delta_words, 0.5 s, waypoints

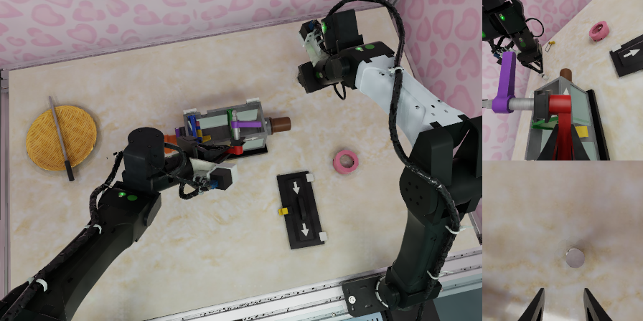R 172 697 423, -23 89 40, 90 4 43, 38. L -33 621 200, 79 41 46, 10 65 -76, 11. Camera 767, 0 96 28, 100 0 0

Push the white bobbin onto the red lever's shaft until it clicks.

R right 5 down 3 away 10 tipaway 2 cw 2 tipright 1 open 1 L close 11
